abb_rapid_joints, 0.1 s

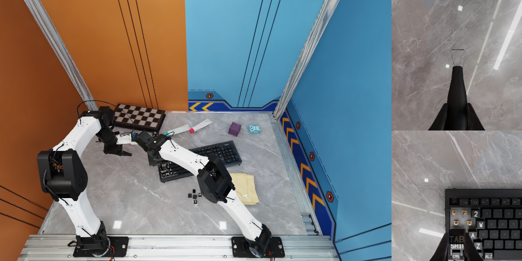R joints 53 138 128 -61 14 37, 356 108 78, 36 9 -93, 25 -97 0, 19. L joints 2 108 95 -72 7 77, 370 294 125, 3 -12 -99, -97 -24 0, 23. Camera -124 -59 885, 64 0 -77, 0 -100 0
T_ROB_R: MoveAbsJ [53.3,138.0,127.7,-60.6,13.6,36.5], vmax, fine, tool0;
T_ROB_R: g_MoveTo 19.3;
T_ROB_L: MoveAbsJ [1.6,107.9,95.0,-72.3,7.3,77.2], vmax, fine, tool0;
T_ROB_L: g_MoveTo 23.3;

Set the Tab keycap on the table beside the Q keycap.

T_ROB_R: MoveAbsJ [52.5,127.2,110.2,-54.2,13.3,35.7], vmax, fine, tool0;
T_ROB_R: g_MoveTo 15.9;
T_ROB_L: g_MoveTo 0.0;
